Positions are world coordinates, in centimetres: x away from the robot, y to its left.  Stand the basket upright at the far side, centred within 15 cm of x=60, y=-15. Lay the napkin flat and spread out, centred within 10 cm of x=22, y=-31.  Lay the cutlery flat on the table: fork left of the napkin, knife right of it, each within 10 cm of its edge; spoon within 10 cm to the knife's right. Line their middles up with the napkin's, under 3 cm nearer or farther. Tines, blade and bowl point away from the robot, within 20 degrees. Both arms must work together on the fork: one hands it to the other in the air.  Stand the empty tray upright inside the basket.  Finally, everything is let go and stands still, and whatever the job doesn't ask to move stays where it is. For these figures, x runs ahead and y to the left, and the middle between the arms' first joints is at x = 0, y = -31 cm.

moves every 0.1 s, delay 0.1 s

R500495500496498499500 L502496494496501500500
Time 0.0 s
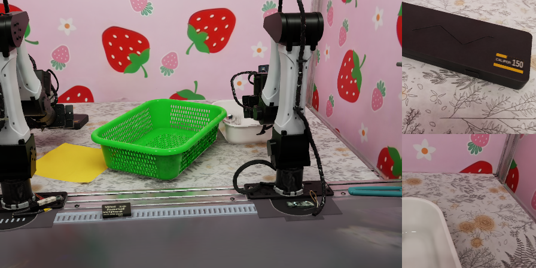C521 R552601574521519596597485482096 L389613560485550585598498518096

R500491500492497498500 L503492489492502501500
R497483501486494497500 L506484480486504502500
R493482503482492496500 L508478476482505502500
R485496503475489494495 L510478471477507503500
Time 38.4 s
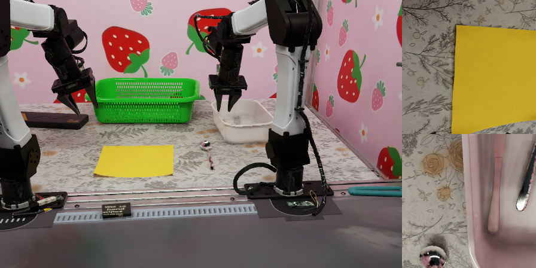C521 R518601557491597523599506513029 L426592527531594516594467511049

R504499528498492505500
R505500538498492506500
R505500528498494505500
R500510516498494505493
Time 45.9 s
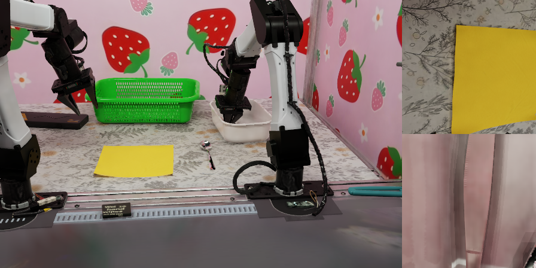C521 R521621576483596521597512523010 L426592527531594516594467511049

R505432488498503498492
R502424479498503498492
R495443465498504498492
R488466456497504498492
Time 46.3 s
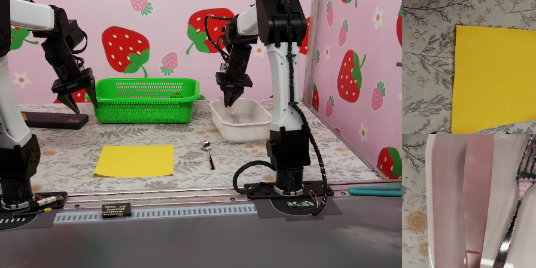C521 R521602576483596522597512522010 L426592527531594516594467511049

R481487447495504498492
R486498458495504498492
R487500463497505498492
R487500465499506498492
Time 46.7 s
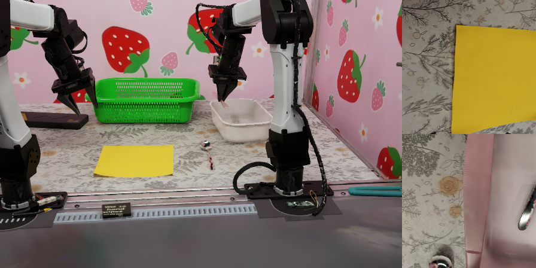C521 R515596563483597519597512522010 L426592527531594516594467511049

R482500460500505498492
R484498469502505499492
R486498471503506499492
R485499471503507499492
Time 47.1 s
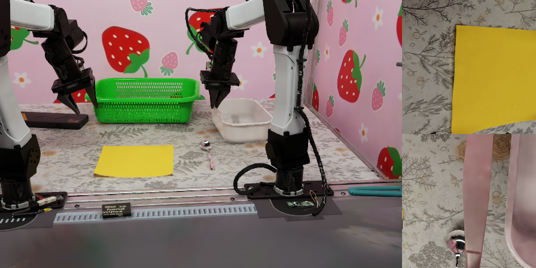C521 R509598551485597517597511521009 L426592527531594516594467511049

R481501466503506499492
R485499474503506500492
R486499474503507500492
R486500473503508500492
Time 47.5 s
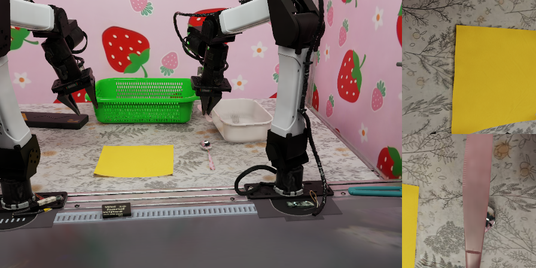C521 R503599541486598517597511520009 L426592527531594516594467511049

R481502466503507500492
R486501473503506500492
R488507477503507500492
R489514478504508500492
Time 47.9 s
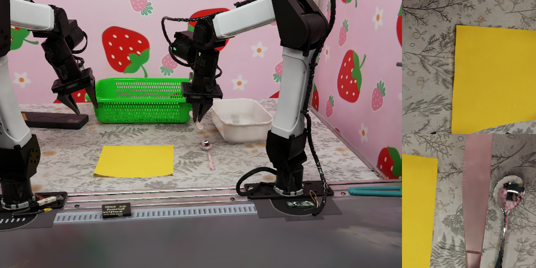C521 R497601530486598516598511519009 L426592527531594516594467511049

R486521473504507499492
R489514483504506500492
R494519496505507501492
R499526505505507501492
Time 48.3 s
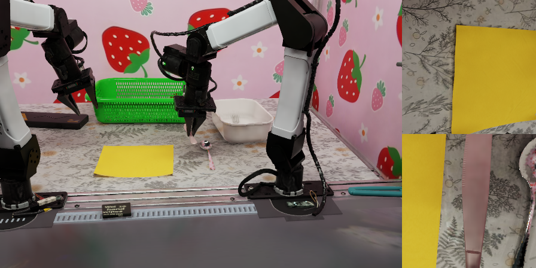C521 R493607521487598517598510518009 L426592527531594516594467511049

R502532506504505500492
R500530507504504500492
R497525508504503501492
R497520507504503501492
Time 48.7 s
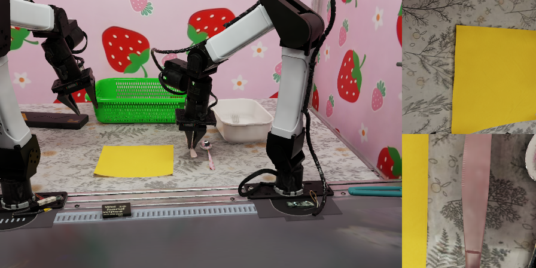C521 R494616521488598517598510516009 L426592527531594516594467511049

R498514506504503500492
R499511506504503500492
R500511505503503500492
R502512504503503499492
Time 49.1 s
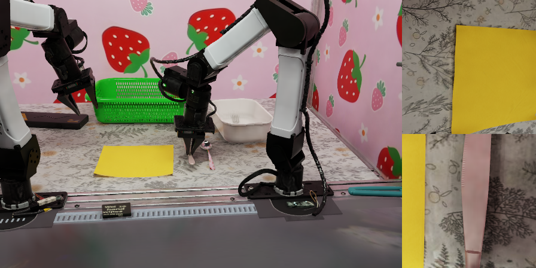C521 R493621521486597518598512516010 L426592527531594516594467511049

R503510503503503498492
R503509503503503498492
R503509504503503498492
R504511503502503498492
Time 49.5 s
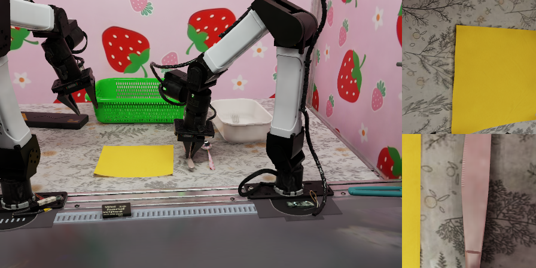C521 R493623522485597519598512515010 L426592527531594516594467511049

R504510503502503498492
R505508501502502498514
R506508500501502497511
R506507499500502497509
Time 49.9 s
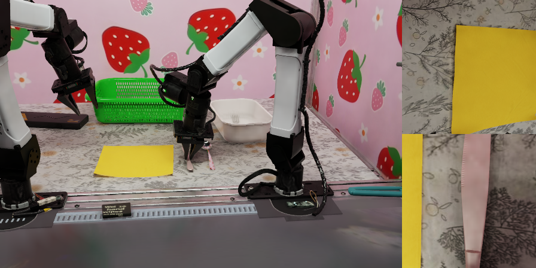C521 R492625522485597520598512515020 L426592527531594516594467511049

R505505500501502497500
R504504500501502497500
R504504500501502497500
R505504501501502497500
R505503501501502498500
R504503501501502498500
R504503500501502498500
R504503500501502498500
R504503500501502498500
R504503500501502498500
R504503500501502498500
R504503501501502498500
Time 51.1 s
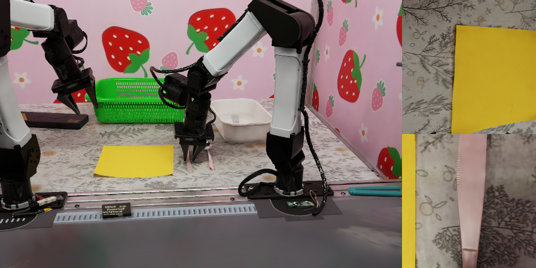C521 R493625522485597520598512515020 L426592527531594516594467511049

R504503501501502498500
R504503501
R504503501
R504503501
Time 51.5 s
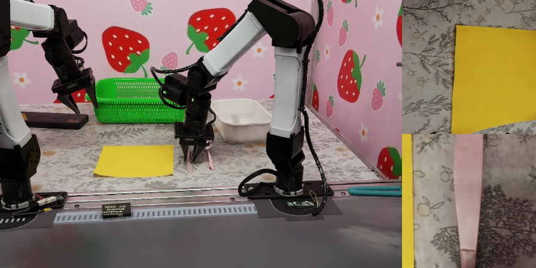C521 R493625522485597520598512514020 L426592527531594516594467511049

R504503501
R504489501
R504476501
R503453501501502497500
R500432501502503498500
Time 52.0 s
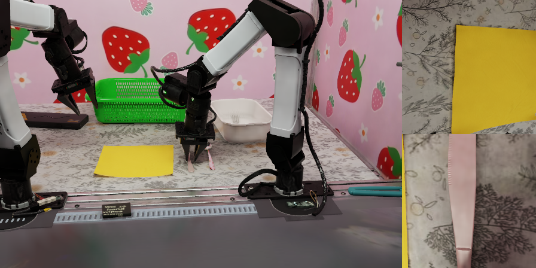C521 R494623522488597520599509513020 L426592527531594516594467511049

R510428512502505498500
R526437518501506495500
R539463523499506493500
R542481527499505492500
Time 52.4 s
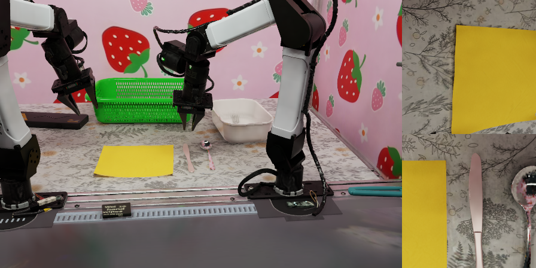C521 R496602530489596525599510504020 L426592527531594516594467511049

R538490527499501494500
R524490520500498497500
R520490523501497498500
R519491526501497498500
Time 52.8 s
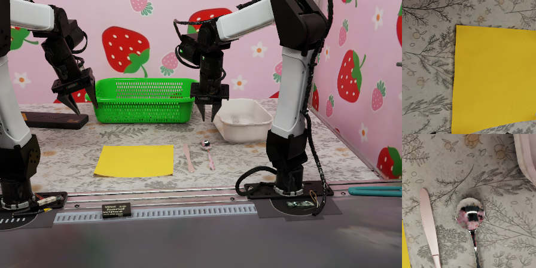C521 R506602538496597525600505498020 L426592527531594516594467511049

R523492532501498498500
R517492525
R516492526501497500500
R516491529502497500500
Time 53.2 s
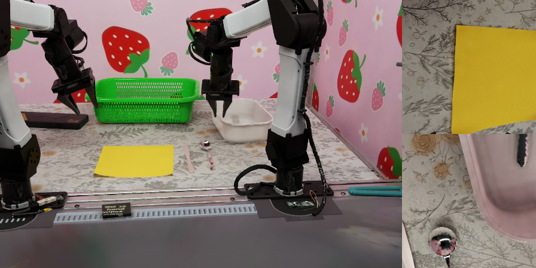C521 R514602547500597525600501495020 L426592527531594516594467511049

R520492535502499501500
R514492528
R512494528502497501509
R513495531503497502509
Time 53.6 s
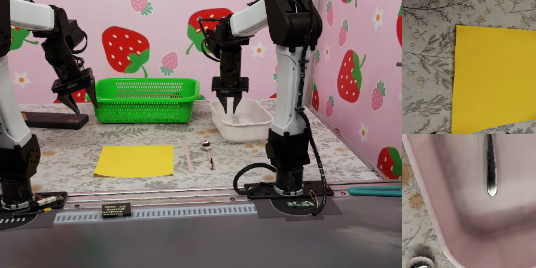C521 R522602555503597525600499492022 L426592527531594516594467511049

R517497537503498502505
R513497530503498502500
R505507523503497502500
R499514516503496503500
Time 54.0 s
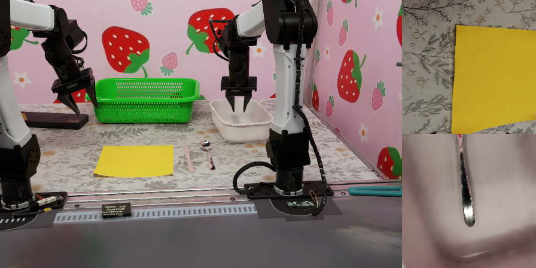C521 R529604565505596526599497489029 L426592527531594516594467511049

R498520514503496503500
R500522511502497502500
R499515510502497503500
R497510509503497503500
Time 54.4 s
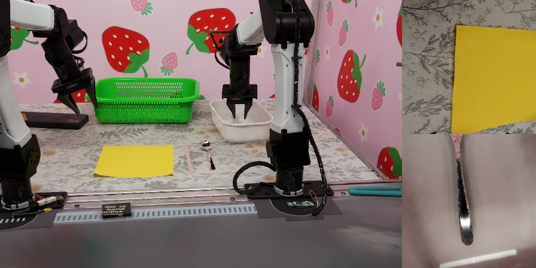C521 R530611566506596526599497490029 L426592527531594516594467511049

R496508507503497503500
R495508505502497503500
R495508505501497503500
R495508504501498503500
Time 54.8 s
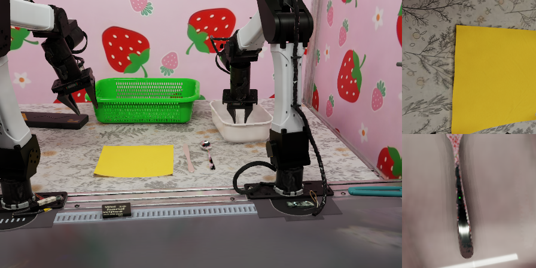C521 R530615567505596528600497490029 L426592527531594516594467511049

R496507504501498503500
R496507503500498503500
R496505503500498503500
R496502503500498503500
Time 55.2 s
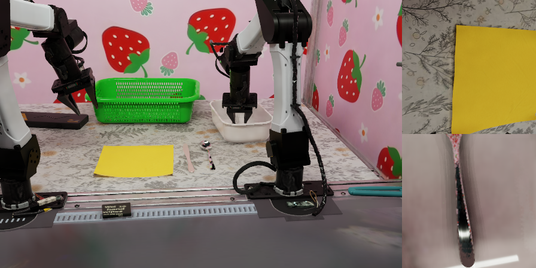C521 R530618568505596528600498491029 L426592527531594516594467511049

R496500502501498503500
R496499502501498503500
R496499501500498503500
R496498502500498503500
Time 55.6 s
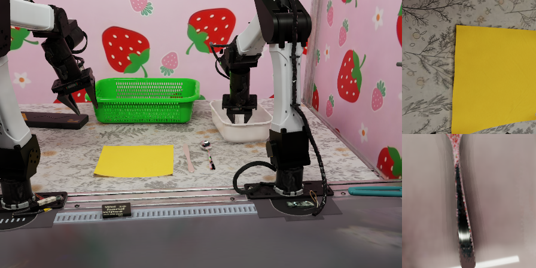C521 R530618568505596528600498490029 L426592527531594516594467511049

R496497502500498503500
R496497502500498503500
R496497502500498503500
R496497502500498502500
R496497502500498502500
R497497502500498502500
R497497502500498502500
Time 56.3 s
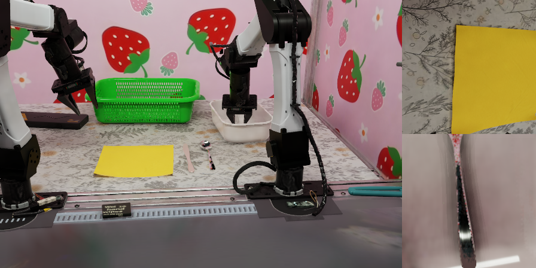C521 R529619568504596528600498491029 L426592527531594516594467511049

R497497502
R497497502
R497497502
R498497502
R498497503
R499497502
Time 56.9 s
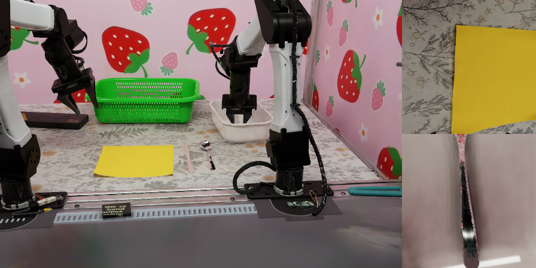C521 R529619568503596528600499492029 L426592527531594516594467511049

R499498502
R499498502
R500498502
R499498502
R500498501
R500498501
R499498501
R501501504501496500500
R502504506501493500500
R502508507501493500500
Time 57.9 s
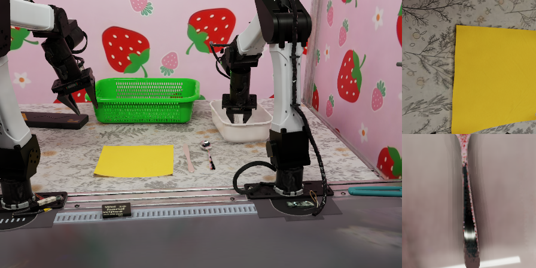C521 R529618568502596528600500494029 L426592527531594516594467511049

R501512506500493500500
R499515503500495501500
R499517501500497501500
R499517500
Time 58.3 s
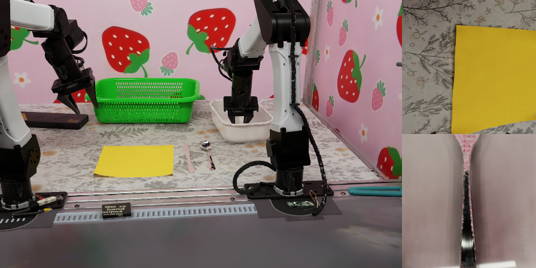C521 R530621570500596528600500499029 L426592527531594516594467511049

R499516500
R499513500
R500512500
R500513500
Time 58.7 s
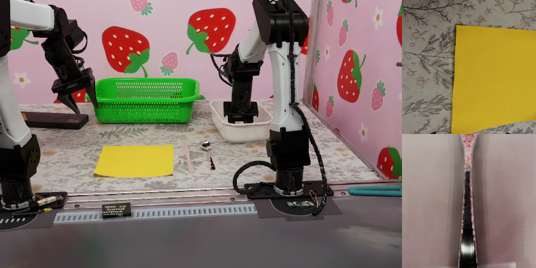C521 R530625570500596528600500500029 L426592527531594516594467511049

R500516498
R500517497
R501517495499500500472
R501517494498500499472
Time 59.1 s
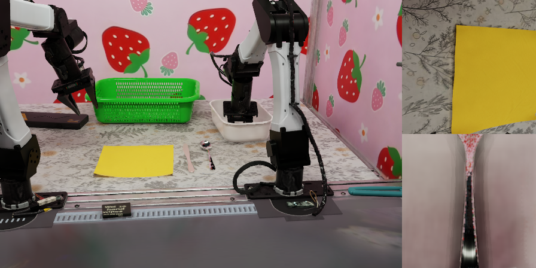C521 R530625572500595531600500500020 L426592527531594516594467511049

R500518491496499500489
R500517490496499500489
R500517490495499500489
R500517490495500500490
R500517490496500500490
R500517490495500500490
R500517490495500500490
R500517490496500500490
R500517490495500500490
R500517490495500500490
R500517490495500500490
R501508492496500500490
R501498494496500500490
R501486495496499499490
R501475496496498499490
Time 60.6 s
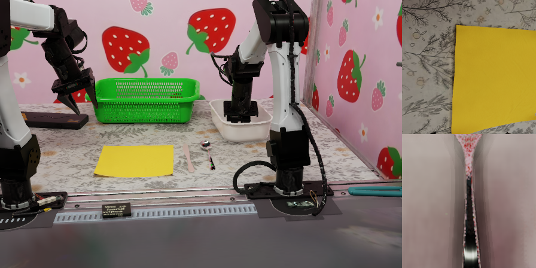C521 R530625572500595532600500500012 L426592527531594516594467511049

R501462497499495498490
R502453496502492498490
R502450495504490498490
R500446494506488497490
